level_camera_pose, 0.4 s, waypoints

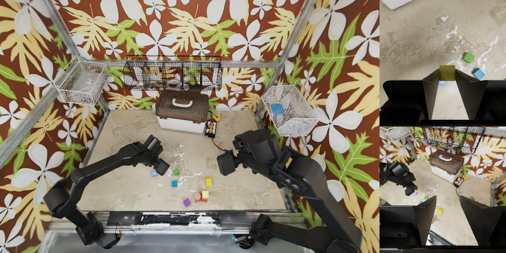R 151 493 293, -34 63 70, 90 1 43, 47. L -171 779 383, 22 92 31, 81 1 -59, 27. Camera 881, 0 78 63, 100 0 0
R538623323466563570590501543047 L457695346522592531581501441027

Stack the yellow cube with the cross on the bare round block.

L457683346522592531581501441020
